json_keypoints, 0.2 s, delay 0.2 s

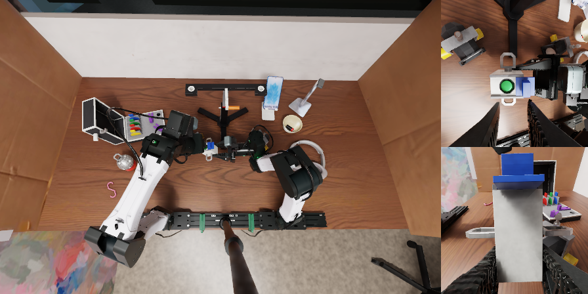R 285 47 126, -3 100 -8, 100 3 1, 36. L 271 98 229, 31 -41 -86, 0 -90 43, 26. Camera 26 39 902, 33 -2 -94, 0 -100 2
{"right": {"points": [288.5, -72.1, 136.0, 257.5, 46.7, 125.5, 313.4, 48.1, 126.2]}, "left": {"points": [234.4, 147.6, 332.3, 271.2, 77.4, 239.3, 271.3, 118.6, 219.5]}}

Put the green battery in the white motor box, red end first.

{"right": {"points": [288.3, -72.1, 136.0, 275.3, 47.1, 125.8, 295.2, 47.6, 126.0]}, "left": {"points": [235.0, 125.3, 338.5, 274.6, 57.7, 244.8, 273.5, 98.3, 225.8]}}
